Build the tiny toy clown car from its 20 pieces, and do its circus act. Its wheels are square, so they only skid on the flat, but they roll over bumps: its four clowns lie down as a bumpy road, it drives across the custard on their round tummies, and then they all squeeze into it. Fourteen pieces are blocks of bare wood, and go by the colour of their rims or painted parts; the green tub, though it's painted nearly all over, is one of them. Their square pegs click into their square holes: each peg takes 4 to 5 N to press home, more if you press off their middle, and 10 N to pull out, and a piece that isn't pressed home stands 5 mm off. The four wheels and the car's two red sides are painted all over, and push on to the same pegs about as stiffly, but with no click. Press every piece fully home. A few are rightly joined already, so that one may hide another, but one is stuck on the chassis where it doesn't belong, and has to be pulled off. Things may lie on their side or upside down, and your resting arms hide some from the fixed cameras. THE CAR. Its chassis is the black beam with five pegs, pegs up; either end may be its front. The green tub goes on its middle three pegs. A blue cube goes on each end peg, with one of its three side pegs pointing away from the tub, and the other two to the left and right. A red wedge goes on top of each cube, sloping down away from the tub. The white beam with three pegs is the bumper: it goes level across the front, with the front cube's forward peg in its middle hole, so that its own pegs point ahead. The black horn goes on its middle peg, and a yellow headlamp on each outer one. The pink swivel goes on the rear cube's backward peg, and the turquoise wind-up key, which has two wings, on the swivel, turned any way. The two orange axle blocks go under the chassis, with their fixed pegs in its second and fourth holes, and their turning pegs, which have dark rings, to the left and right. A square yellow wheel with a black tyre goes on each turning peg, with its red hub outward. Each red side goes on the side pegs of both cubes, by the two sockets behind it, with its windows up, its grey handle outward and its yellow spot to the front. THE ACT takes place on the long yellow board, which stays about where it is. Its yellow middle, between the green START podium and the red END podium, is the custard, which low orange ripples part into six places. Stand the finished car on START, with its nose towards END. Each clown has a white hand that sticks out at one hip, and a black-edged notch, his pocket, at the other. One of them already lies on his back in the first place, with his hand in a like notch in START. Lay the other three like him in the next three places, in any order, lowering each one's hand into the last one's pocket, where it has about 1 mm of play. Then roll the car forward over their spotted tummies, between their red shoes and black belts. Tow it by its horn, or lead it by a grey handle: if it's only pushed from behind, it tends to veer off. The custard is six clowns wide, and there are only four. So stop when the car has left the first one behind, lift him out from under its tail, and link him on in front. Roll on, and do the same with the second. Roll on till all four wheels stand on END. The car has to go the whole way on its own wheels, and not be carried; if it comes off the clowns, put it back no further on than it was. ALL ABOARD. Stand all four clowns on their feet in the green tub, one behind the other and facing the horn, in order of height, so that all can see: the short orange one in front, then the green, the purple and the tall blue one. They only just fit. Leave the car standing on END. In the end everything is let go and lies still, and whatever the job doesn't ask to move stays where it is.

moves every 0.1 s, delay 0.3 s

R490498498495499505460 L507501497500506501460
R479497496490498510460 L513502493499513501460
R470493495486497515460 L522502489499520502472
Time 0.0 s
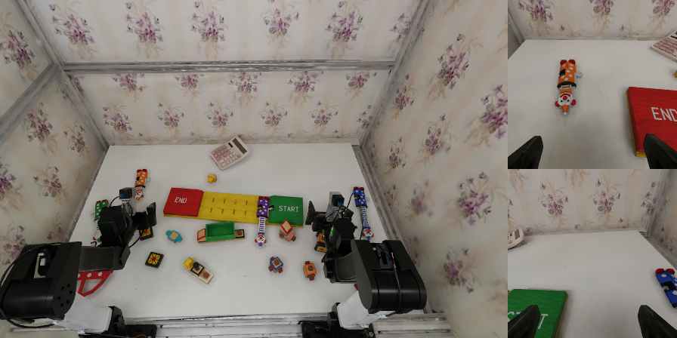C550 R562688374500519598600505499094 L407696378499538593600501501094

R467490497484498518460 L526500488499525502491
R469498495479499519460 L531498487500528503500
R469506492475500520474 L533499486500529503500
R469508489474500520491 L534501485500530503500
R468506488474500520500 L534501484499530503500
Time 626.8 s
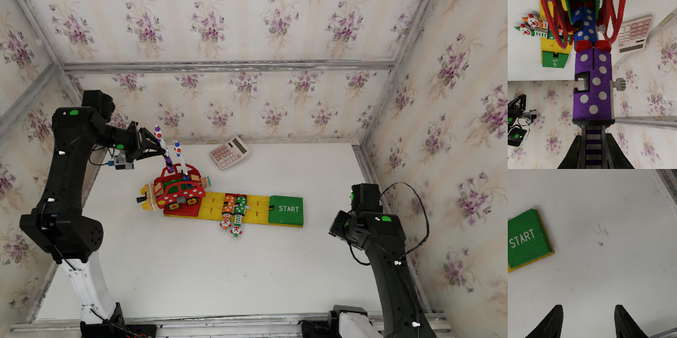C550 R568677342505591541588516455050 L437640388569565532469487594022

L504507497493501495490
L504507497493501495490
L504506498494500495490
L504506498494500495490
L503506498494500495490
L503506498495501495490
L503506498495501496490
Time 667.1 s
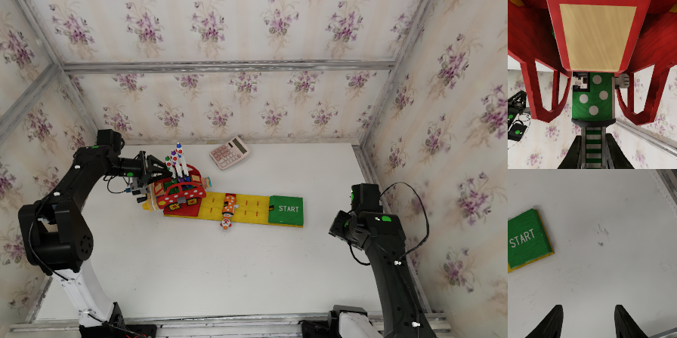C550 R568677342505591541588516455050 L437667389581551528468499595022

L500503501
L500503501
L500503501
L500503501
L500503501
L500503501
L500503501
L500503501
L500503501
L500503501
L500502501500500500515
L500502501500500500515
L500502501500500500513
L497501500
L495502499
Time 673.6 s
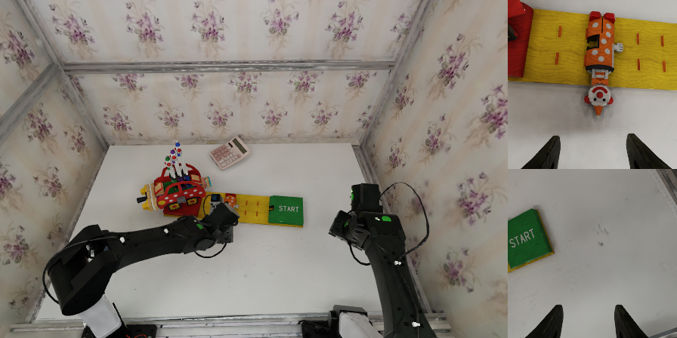C550 R568677342505591541588516455050 L477702357509581558600494493062

L500502511506500504500
L498502512505500503500
L497502513505499503500
L497502511504499503500
L496502509503499503500
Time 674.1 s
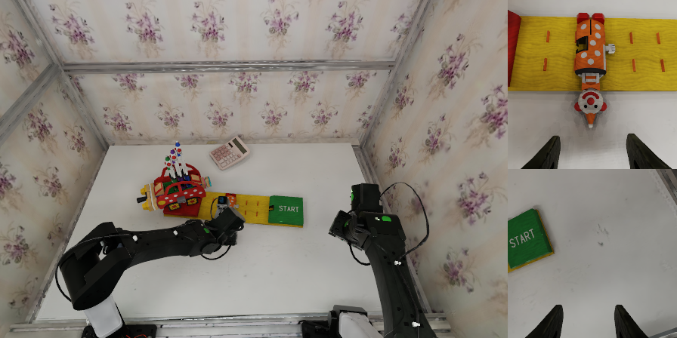C550 R568677342505591541588516455050 L480705359508578562599499489062

L496500508503499502500
L496498508503498502500
L495498508503498502500
L495498507503498502500
L495498507503498502500
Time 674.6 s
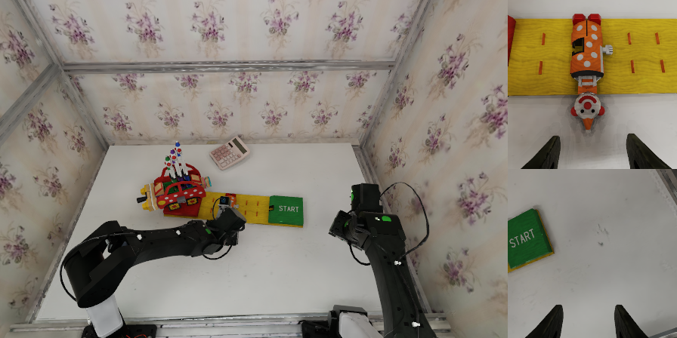C550 R568677342505591541588516455050 L481706360508578563599500487062

L494498507503498502500
L494498507503498502500
L494499507503498502500
L494498507503498502500
L494498507503498502500
L494498507502498502500
L494498507502498502500
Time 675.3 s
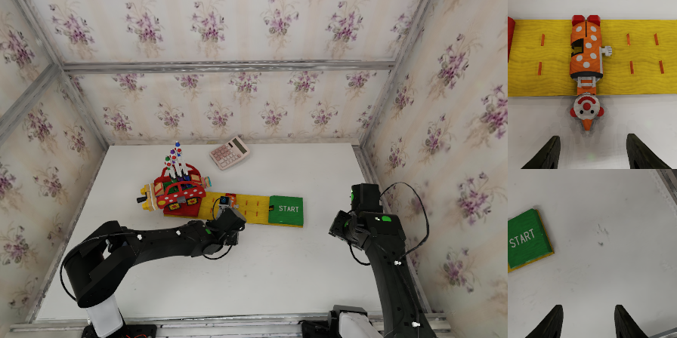C550 R568677342505591541588516455050 L481706360509577563599499487062

L494498507502498502500
L494498507502498502500
L494498507502498502500
L495498506502498502500
L497498504502499502500
L499498502
L500498502
L501499502
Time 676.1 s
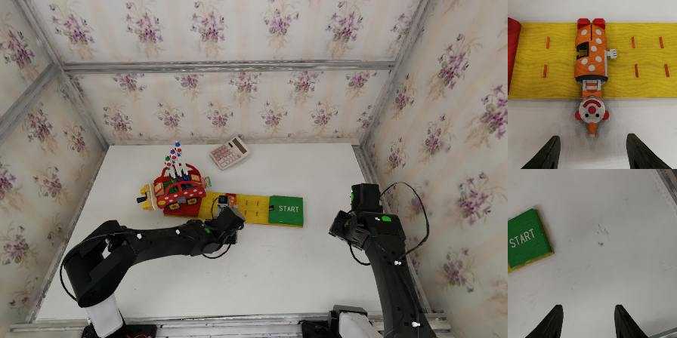C550 R568677342505591541588516455050 L480706361507577564599501488062

hold
L501499501
L501498501
L501498501
L502502507
L502505511
L503506513
L504504513
L508500512502500497500
L510498512502501497500
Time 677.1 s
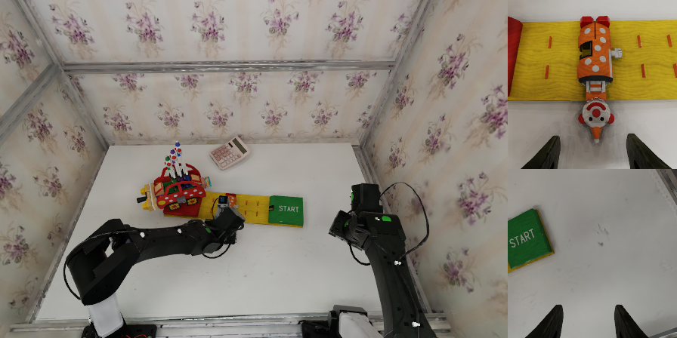C550 R568677342505591541588516455050 L478709363504577563599504489062

L510497511502501497500
L509498510502501497500
L508499510502501497500
L508498509502501497500
L508497507501501497500
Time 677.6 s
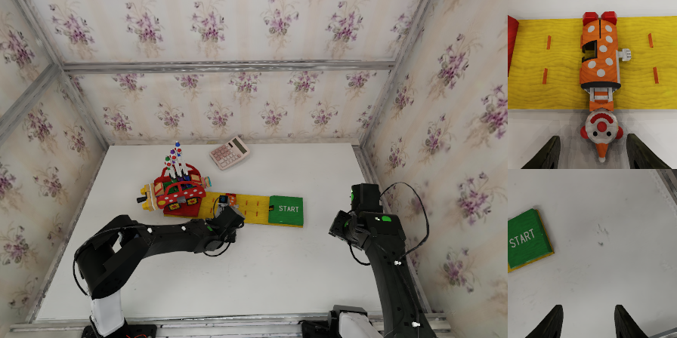C550 R568677342505591541588516455050 L478711365503577564599504489062

L508495506501501496500
L509495505501501496500
L509495505501501496500
L508495504501501497500
L508495503500501497500
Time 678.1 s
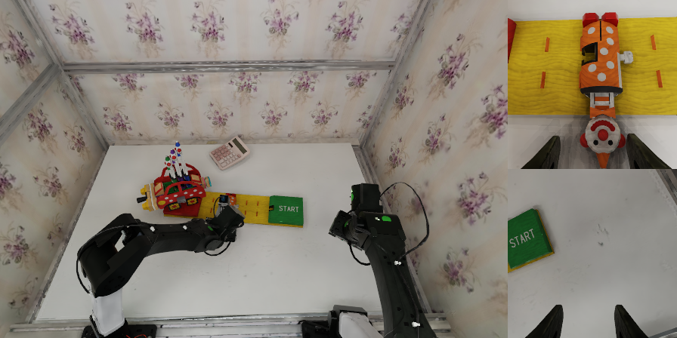C550 R568677342505591541588516455050 L478712366504577564599504489062

L508496503
L508496503
L508496503
L508496503
L508496503
L506497502
L503498500
hold
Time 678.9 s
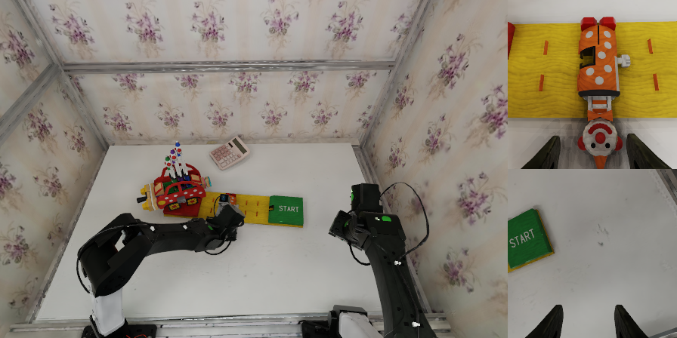C550 R568677342505591541588516455050 L479712367505576565599503489062

hold
hold
L500500500500500500460
L500500500500500500460
L500500500500500500460
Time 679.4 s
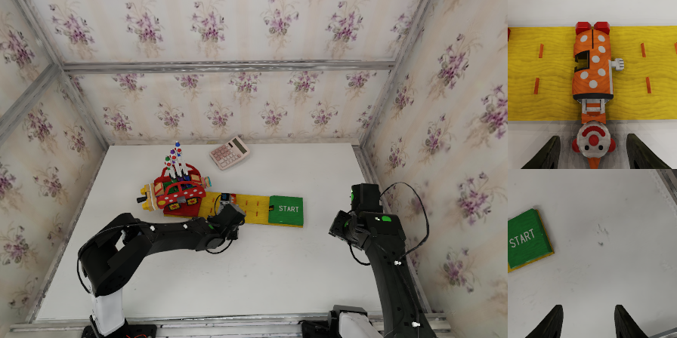C550 R568677342505591541588516455050 L480711368506576565599502488062

L500500500500500500461
L500500500500500500461
L500500500500500500461
L500497500
L500494500
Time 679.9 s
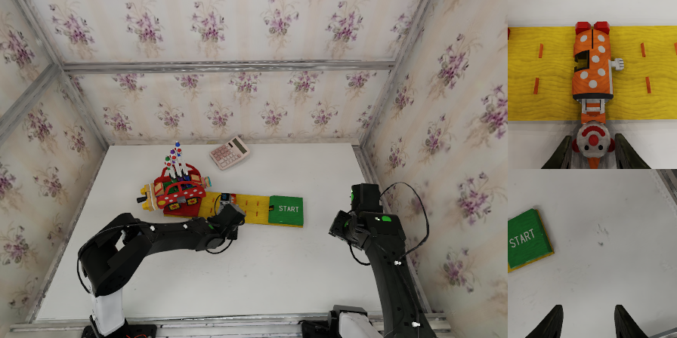C550 R568677342505591541588516455050 L480711367506576565599502488040

L500491500
L500488500
L500485500
L500482500
L500480501
L500478501
L500475501503499498490
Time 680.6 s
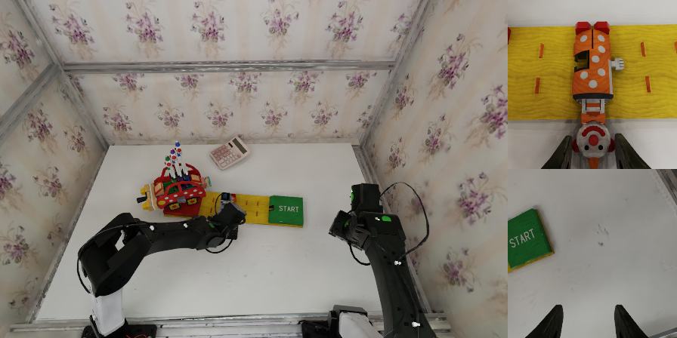C550 R568677342505591541588516455050 L480711367505577563599503488040

L501473502503499497490
L501472502503499497490
L501473502503499497490
L499472489503500497490
L496472476503500498490
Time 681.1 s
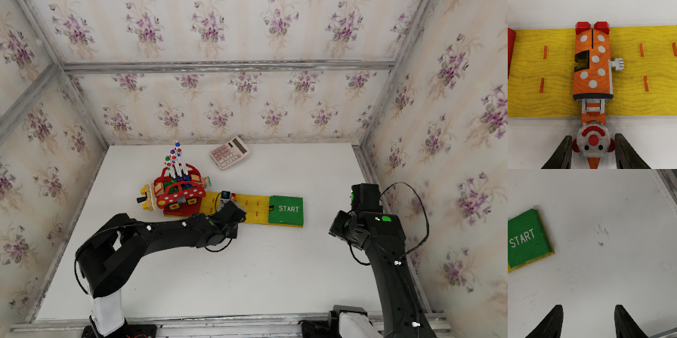C550 R568677342505591541588516455050 L480708367505578562599504488040

L493470464503500498490
L488474456
L485479458
L477477460498492497490
L472473461495487493490
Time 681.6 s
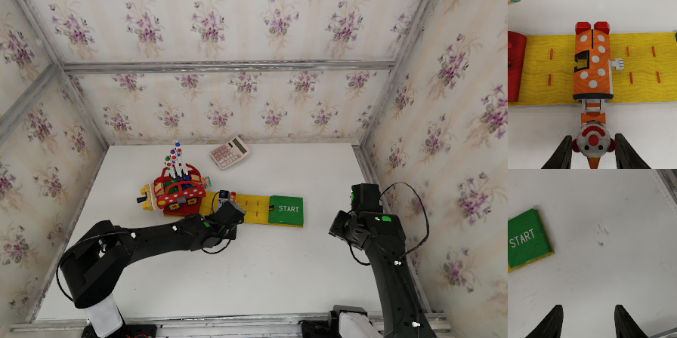C550 R568677342505591541588516455050 L480700361508577563599501486040

L468470467492482489490
L468472471490479487490
L471478475487479486490
L474479478486479485490
L477476482487479483490
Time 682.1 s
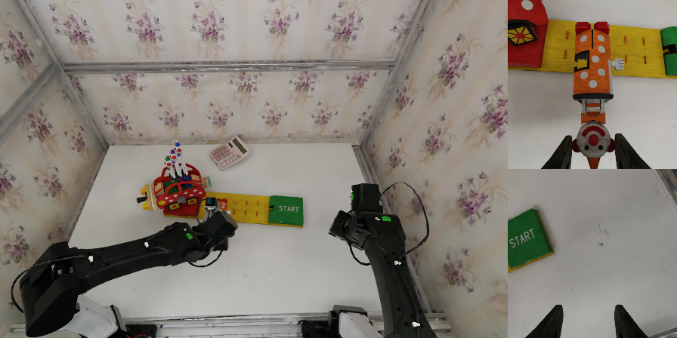C550 R568677342505591541588516455050 L474688346510579560599490497040

L479473482488480482490
L480473482488480482490
L481473482487481482490
L482474483487481482490
L482475483486481482490
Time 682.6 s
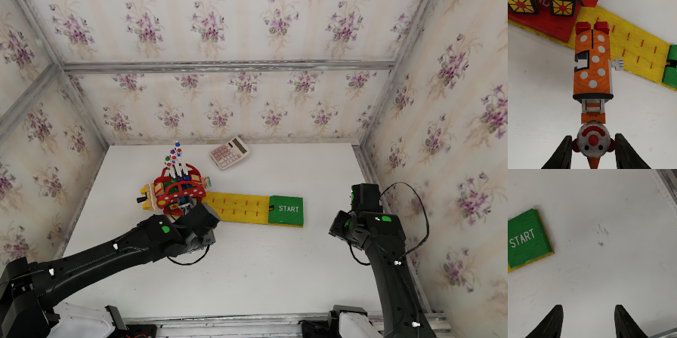C550 R568677342505591541588516455050 L466681341511585551594474522040

L482475484486482482490
L483475485487482482490
L483475487487482482490
L484474488487483482490
L485474491487483481490
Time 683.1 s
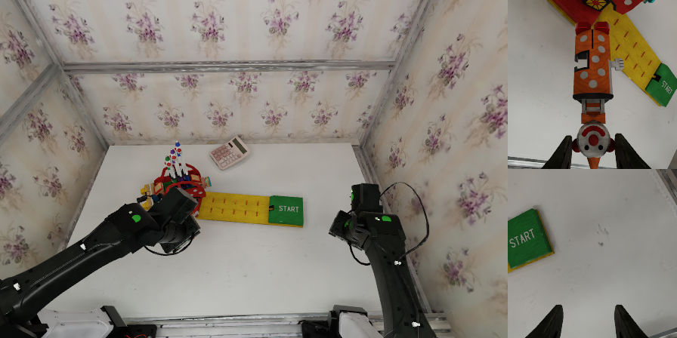C550 R568677342505591541588516455050 L459672339519589541578461549040

L486474492488484481490
L486474493488484480490
L487474494488485480490
L488473497488485480490
L490473500488485479490
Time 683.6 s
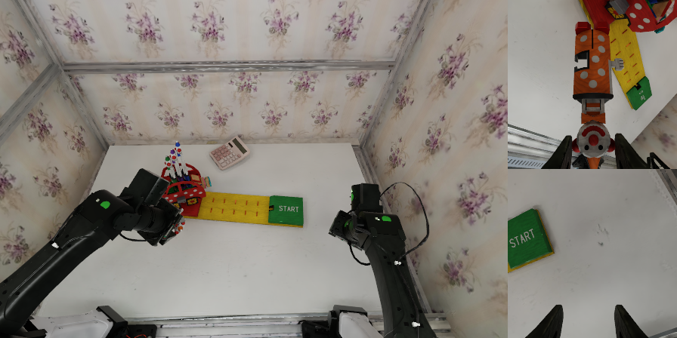C550 R568677342505591541588516455050 L451663339530589534553455571040

L491474503488486479490
L492477505487486479490
L492477506487486479490
L493475507488486478490
L493474507488486478490
